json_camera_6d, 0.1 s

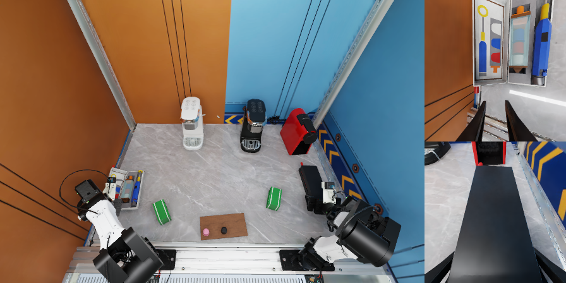R 500 269 901, 2 -20 98, 100 2 -1, 94. L -432 279 793, -31 34 89, 95 13 29, 31. Camera 877, 0 -64 -76
{"right": {"position": [0.500, 0.269, 0.901], "rotation": [0.021, -0.979, -0.204, 1.000, 0.025, -0.015], "gripper": 0.094}, "left": {"position": [-0.432, 0.279, 0.793], "rotation": [0.017, -0.933, 0.358, 0.949, 0.127, 0.288], "gripper": 0.031}}

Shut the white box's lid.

{"right": {"position": [0.500, 0.269, 0.901], "rotation": [0.022, -0.979, -0.204, 1.000, 0.026, -0.015], "gripper": 0.094}, "left": {"position": [-0.452, 0.285, 0.793], "rotation": [0.028, -0.909, 0.416, 0.924, 0.182, 0.335], "gripper": 0.032}}
